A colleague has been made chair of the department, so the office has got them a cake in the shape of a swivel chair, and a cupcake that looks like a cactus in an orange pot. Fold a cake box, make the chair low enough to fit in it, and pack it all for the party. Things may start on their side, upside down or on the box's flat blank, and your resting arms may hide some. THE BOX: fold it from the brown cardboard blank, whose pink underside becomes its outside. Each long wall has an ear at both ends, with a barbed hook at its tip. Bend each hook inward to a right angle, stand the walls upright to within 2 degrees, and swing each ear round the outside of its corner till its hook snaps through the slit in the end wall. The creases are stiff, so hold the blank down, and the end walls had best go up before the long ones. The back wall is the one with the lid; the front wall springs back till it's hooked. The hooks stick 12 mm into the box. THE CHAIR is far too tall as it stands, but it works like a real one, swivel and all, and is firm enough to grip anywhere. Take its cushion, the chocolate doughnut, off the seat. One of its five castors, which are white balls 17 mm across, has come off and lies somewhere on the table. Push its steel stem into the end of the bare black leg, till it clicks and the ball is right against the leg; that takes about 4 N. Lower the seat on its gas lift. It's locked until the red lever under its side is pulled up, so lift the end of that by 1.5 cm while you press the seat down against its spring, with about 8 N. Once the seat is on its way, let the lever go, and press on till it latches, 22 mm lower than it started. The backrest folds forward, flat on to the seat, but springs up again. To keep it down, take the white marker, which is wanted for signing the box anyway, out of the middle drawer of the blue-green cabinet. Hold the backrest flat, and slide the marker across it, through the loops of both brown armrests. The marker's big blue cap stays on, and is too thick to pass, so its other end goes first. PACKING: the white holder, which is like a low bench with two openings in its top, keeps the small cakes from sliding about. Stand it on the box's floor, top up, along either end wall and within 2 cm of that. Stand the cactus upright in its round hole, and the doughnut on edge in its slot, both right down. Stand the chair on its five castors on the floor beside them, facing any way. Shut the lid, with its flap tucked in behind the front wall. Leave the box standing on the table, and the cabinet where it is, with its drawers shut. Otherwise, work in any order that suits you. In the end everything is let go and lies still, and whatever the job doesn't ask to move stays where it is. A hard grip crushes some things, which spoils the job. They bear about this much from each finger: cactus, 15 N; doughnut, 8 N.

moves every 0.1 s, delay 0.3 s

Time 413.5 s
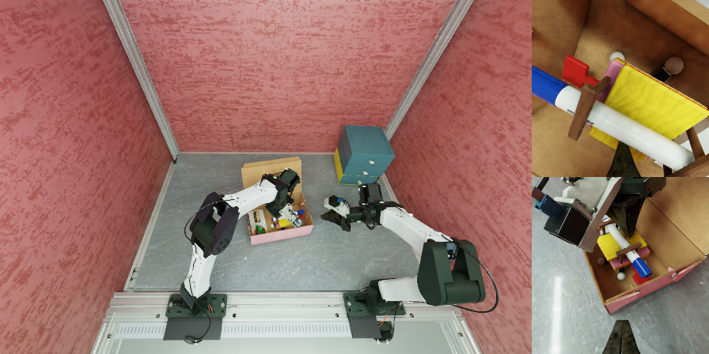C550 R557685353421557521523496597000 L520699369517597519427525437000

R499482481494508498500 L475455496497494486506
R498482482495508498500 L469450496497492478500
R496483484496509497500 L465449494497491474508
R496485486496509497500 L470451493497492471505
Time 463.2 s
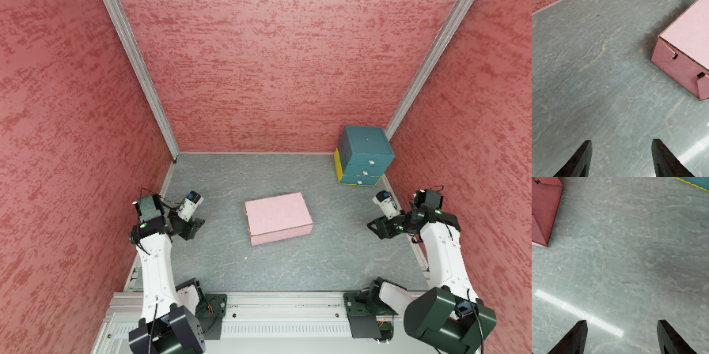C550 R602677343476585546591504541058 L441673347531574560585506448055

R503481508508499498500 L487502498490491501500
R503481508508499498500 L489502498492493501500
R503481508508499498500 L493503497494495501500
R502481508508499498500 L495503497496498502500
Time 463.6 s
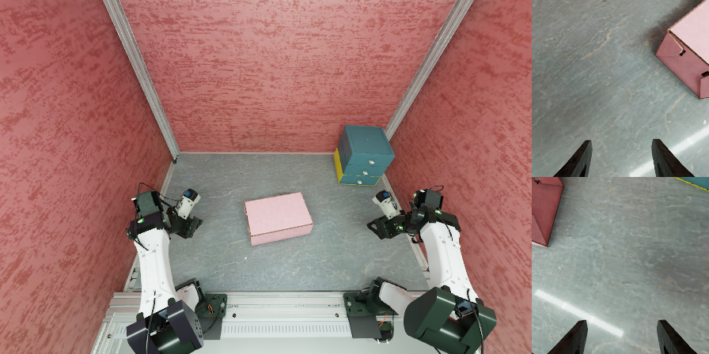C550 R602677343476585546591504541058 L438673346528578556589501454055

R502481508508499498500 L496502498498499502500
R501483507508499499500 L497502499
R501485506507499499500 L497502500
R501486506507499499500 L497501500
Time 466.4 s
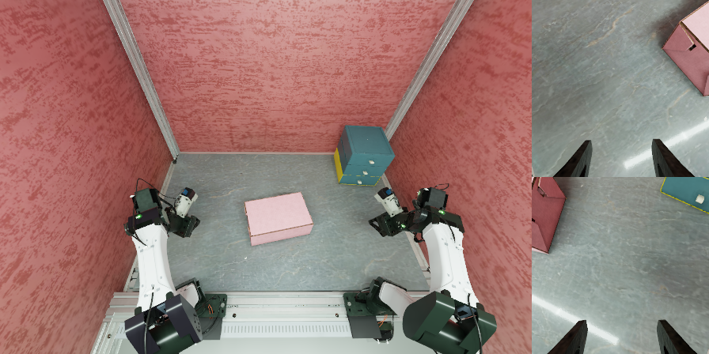C550 R603673345476583551591500542058 L436673345524582552591500458055

R500499502
R501499502
R501499502
R501499502
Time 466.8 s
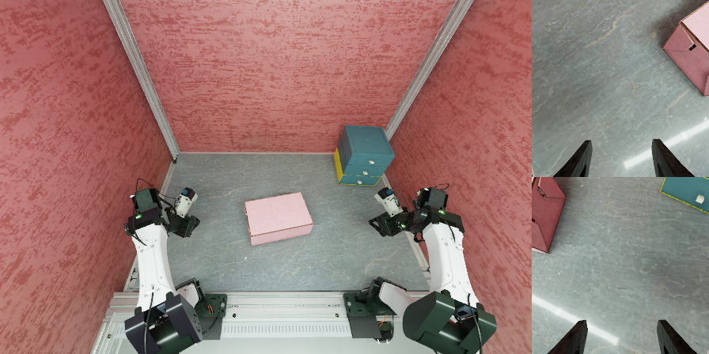C550 R603673345476583551591500542058 L436673345524582552591500458055

R501499502
done
